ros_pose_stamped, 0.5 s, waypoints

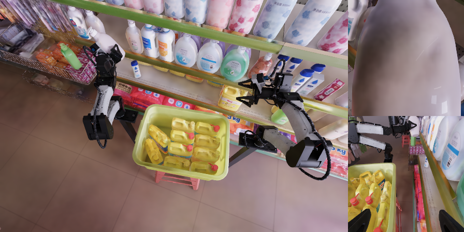R 149 -228 397, 6 97 -22, 100 -7 -3, 93. L 265 494 419, 96 27 4, 20 -80 56, 68. Camera -407 -17 1077, 45 10 -89, 22 -98 0
right_pose: {position: {x: 0.1490, y: -0.2285, z: 0.3972}, orientation: {x: -0.579, y: -0.523, z: -0.449, w: 0.436}}
right_gripper: {position: 0.0931}
left_pose: {position: {x: 0.2646, y: 0.4939, z: 0.4193}, orientation: {x: 0.629, y: 0.292, z: 0.711, w: 0.115}}
left_gripper: {position: 0.0677}

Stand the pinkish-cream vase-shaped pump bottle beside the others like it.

right_pose: {position: {x: 0.1488, y: -0.2284, z: 0.3973}, orientation: {x: -0.579, y: -0.523, z: -0.449, w: 0.436}}
right_gripper: {position: 0.0937}
left_pose: {position: {x: 0.2720, y: 0.4990, z: 0.4176}, orientation: {x: 0.632, y: 0.304, z: 0.704, w: 0.112}}
left_gripper: {position: 0.0277}
